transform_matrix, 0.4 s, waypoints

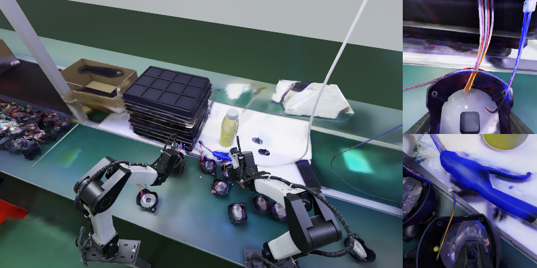R 364 -178 44, 60 23 -76, 36 -93 0, 11. L 408 111 18, 74 -14 -65, -18 -98 1, 77. Camera -100 -23 844, 65 1 -76, 5 -100 3
right matrix: 0.708 0.365 0.605 0.364 0.280 -0.931 0.233 -0.178 0.648 0.005 -0.762 0.044; gripper: 0.011
left matrix: 0.644 -0.182 0.743 0.408 -0.115 -0.983 -0.141 0.111 0.756 0.005 -0.654 0.018; gripper: 0.077

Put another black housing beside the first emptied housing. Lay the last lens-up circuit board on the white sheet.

right matrix: 0.724 0.339 0.601 0.369 0.261 -0.941 0.217 -0.177 0.639 0.000 -0.769 0.089; gripper: 0.000
left matrix: 0.658 -0.067 0.750 0.375 -0.041 -0.998 -0.053 0.118 0.752 0.004 -0.659 0.055; gripper: 0.064
